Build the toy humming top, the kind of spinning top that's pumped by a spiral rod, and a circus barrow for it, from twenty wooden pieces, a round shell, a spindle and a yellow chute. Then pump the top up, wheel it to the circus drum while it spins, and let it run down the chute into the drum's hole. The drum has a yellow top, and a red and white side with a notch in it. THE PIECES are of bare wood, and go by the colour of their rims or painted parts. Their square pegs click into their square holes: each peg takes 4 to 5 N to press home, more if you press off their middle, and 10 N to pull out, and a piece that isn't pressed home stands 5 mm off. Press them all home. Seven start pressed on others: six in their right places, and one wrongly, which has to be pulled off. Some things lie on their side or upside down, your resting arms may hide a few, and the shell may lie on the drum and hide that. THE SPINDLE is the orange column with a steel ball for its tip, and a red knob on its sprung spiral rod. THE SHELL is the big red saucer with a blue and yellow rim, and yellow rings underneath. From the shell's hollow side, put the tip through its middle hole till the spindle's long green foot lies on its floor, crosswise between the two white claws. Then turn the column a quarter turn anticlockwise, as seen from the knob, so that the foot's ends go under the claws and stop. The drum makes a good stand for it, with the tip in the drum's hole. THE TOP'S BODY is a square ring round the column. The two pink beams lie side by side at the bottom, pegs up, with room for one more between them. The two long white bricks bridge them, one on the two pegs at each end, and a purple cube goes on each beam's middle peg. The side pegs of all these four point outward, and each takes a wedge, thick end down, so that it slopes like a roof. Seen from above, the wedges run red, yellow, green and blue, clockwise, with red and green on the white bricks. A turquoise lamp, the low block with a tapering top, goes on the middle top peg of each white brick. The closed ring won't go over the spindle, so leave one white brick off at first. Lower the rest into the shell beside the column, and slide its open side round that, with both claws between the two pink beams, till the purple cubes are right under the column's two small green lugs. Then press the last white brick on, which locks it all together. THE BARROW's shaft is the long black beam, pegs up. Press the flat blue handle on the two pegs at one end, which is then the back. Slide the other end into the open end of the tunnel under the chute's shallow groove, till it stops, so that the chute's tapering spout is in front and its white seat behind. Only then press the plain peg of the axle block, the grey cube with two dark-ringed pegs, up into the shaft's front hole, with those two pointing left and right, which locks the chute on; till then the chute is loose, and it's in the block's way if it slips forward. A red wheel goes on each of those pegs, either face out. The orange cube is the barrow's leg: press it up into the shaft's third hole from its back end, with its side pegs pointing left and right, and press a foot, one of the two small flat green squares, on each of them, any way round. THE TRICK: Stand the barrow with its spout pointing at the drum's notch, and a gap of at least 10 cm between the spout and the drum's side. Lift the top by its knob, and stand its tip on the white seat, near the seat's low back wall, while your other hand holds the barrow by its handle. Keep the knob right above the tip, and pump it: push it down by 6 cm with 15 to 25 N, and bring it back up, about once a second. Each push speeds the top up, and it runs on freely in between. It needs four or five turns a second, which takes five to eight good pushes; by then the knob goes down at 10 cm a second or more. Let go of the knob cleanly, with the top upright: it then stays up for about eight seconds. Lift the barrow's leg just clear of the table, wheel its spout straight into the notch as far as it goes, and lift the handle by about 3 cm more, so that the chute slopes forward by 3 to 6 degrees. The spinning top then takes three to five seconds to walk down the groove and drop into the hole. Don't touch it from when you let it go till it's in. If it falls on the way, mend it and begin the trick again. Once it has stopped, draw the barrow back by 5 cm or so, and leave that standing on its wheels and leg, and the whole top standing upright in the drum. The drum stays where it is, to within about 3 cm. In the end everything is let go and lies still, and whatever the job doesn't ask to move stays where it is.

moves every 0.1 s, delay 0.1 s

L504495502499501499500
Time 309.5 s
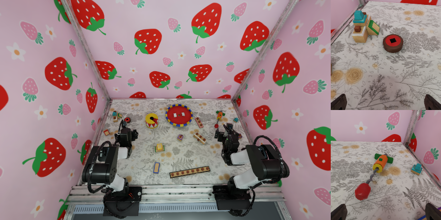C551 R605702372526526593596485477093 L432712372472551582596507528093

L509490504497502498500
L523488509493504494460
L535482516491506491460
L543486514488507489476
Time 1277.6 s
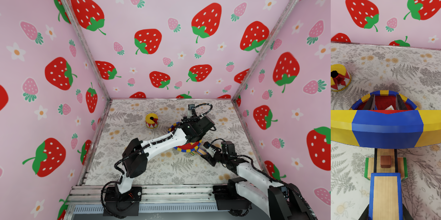C551 R562718333441567545561500580031 L533661370492538592600499509025

L502502500
L501503500
L501503500
L501503500
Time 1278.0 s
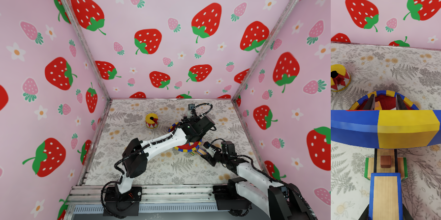C551 R562718333441567545561500580031 L533661370492538592600499509025

L501503500
L501503500
L497518496493496502490
L493532492487491504490
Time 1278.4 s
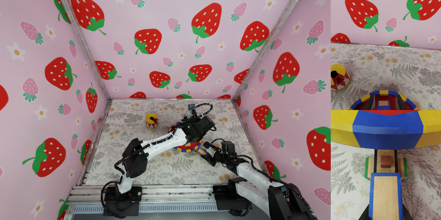C551 R562718333441567545561500580031 L533661370491539592600500509025

L494543496495490506490
L493551499506492507490
L489552500512494507490
L489557501513496507490
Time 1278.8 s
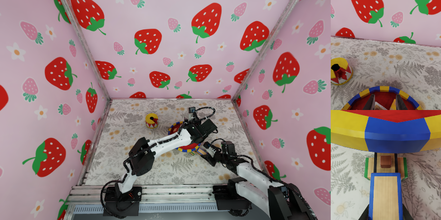C551 R562718333441567545561500580031 L533668370484537592598500517025

L490533501499502504490
L492508501486507502490
L497480495484512502490
L499451491491511499490
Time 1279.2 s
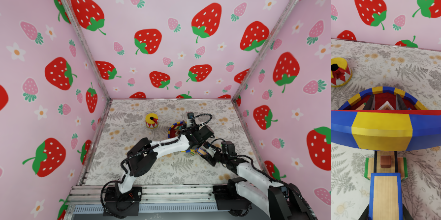C551 R562718333441567545561500580031 L533674369485535592599502515025

L496468491490503499490
L494496493486496501490
L493525500495493505490
L492550504505492508490
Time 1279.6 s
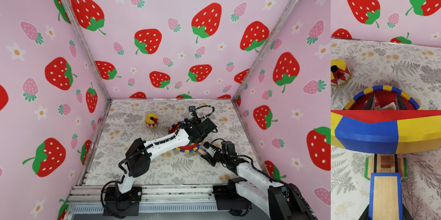C551 R562718333441567545561500580031 L534664369488542590599499513025

L487562503510494510490
L488568502511496509490
L491539500497503507490
L494511499484508504490
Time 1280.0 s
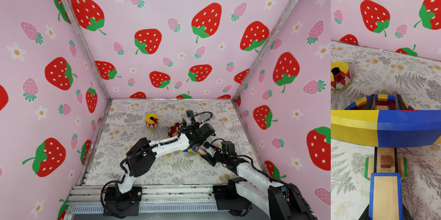C551 R562718333441567545561500580031 L530671370479524595597494523025

L499484493482513504490
L501454489490512500490
L497473491489504500490
L493500493485496503490
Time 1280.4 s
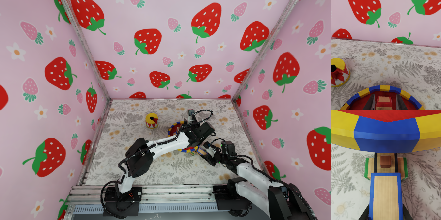C551 R562718333441567545561500580031 L533666368490538592599500511025

L493527500494493505490
L492552503504492509490
L487564502510494511490
L488570502510497510490
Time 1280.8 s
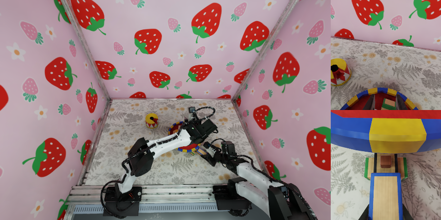C551 R562718333441567545561500580031 L533666370484534592598497518025

L491541500496503507490
L493512499483509505490
L499485494482513505490
L501455490490512501490
